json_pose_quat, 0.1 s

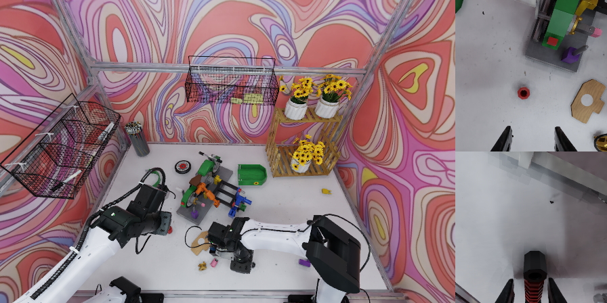R 126 -64 20, -3 -16 -99, 98 -21 0, 29. L 220 222 151, 45 -9 -89, -17 -99 2, 37. Camera -90 15 818, 70 -1 -72, 0 -100 2
{"right": {"position": [0.126, -0.064, 0.020], "rotation": [0.052, 0.776, 0.626, -0.061], "gripper": 0.029}, "left": {"position": [0.220, 0.222, 0.151], "rotation": [0.029, 0.968, -0.081, 0.237], "gripper": 0.037}}

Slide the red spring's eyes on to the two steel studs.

{"right": {"position": [0.126, -0.068, 0.015], "rotation": [0.053, 0.778, 0.623, -0.064], "gripper": 0.030}, "left": {"rotation": [0.028, 0.968, -0.081, 0.237], "gripper": 0.038}}
